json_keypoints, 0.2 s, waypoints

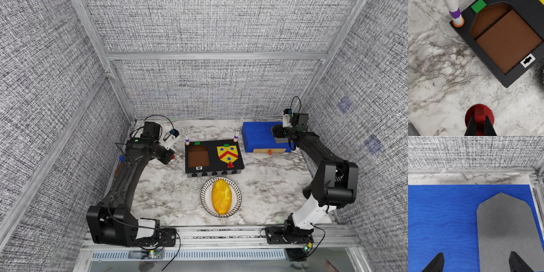R 482 -349 188, 76 -1 -64, -1 -100 0, 65. L 302 232 219, 40 -28 -87, -60 -80 -2, 8. Camera -133 81 889, 63 -1 -77, -1 -100 0
{"right": {"points": [390.3, -348.5, 265.1, 482.4, -306.4, 187.9, 481.7, -391.8, 187.7]}, "left": {"points": [253.7, 265.6, 323.2, 293.1, 220.3, 218.4, 310.0, 242.7, 218.8]}}

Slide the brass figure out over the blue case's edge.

{"right": {"points": [417.5, -370.2, 257.0, 497.8, -328.4, 167.2, 496.2, -414.5, 167.0]}, "left": {"points": [253.7, 265.6, 323.3, 295.6, 223.5, 218.5, 307.6, 239.5, 218.8]}}
